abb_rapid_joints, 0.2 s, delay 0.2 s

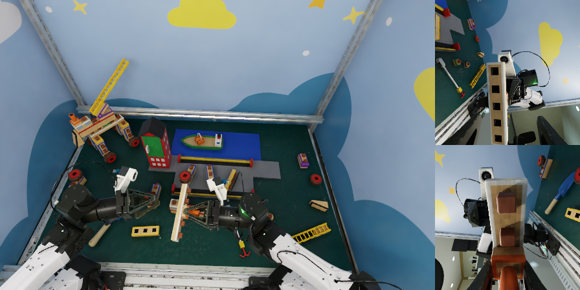R joints 44 56 26 26 -43 78, 150 -9 249, 7 100 -5, 17 -6 -98, 30. L joints -22 38 26 12 55 -77, 171 92 280, 24 -97 -1, -21 -6 98, 62. Camera -115 -76 901, 62 -1 -78, 3 -100 3
T_ROB_R: MoveAbsJ [43.6,55.8,26.0,26.4,-43.3,77.9], vmax, fine, tool0;
T_ROB_R: g_MoveTo 30.2;
T_ROB_L: MoveAbsJ [-21.8,38.3,25.8,11.9,55.0,-77.0], vmax, fine, tool0;
T_ROB_L: g_MoveTo 62.0;

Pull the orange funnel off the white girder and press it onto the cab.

T_ROB_R: MoveAbsJ [43.1,55.2,26.2,31.6,-43.7,79.0], vmax, fine, tool0;
T_ROB_R: g_MoveTo 0.0;
T_ROB_L: MoveAbsJ [-25.9,42.5,25.6,18.3,54.0,-77.7], vmax, fine, tool0;
T_ROB_L: g_MoveTo 61.9;
